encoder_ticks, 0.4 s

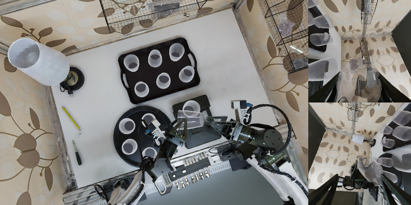R joints 19 25 27 -6 -33 74, 196 -144 294, 61 79 -5, 16 -18 -97, 94. L joints -65 82 30 58 -20 -82, 232 -43 257, 72 -69 9, -13 -2 99, 76. Camera 254 64 974, 11 -3 -99, -29 -96 0
2266,2330,2353,1983,1667,2887,94,1311,2984,2391,2706,1816,1113,76

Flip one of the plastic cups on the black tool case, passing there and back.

2291,2300,2347,1934,1747,2965,94,1278,3016,2423,2727,1656,1016,35
